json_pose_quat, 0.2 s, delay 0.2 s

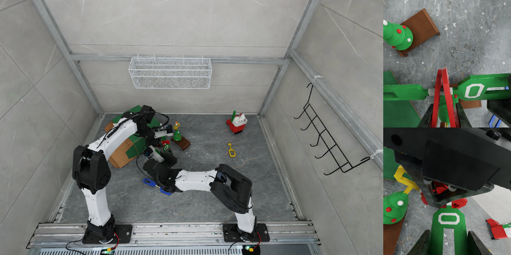R 330 64 150, 96 3 -29, 23 -71 67, 43. L 381 102 144, 10 -39 -91, -97 -23 0, 25. Camera -124 -42 876, 65 -2 -76, -1 -100 2
{"right": {"position": [0.330, 0.064, 0.150], "rotation": [0.216, 0.741, 0.314, 0.553], "gripper": 0.043}, "left": {"position": [0.381, 0.102, 0.144], "rotation": [0.127, 0.769, -0.605, 0.164], "gripper": 0.025}}

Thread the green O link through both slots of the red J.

{"right": {"position": [0.327, 0.060, 0.150], "rotation": [0.384, 0.654, 0.395, 0.518], "gripper": 0.000}, "left": {"gripper": 0.013}}
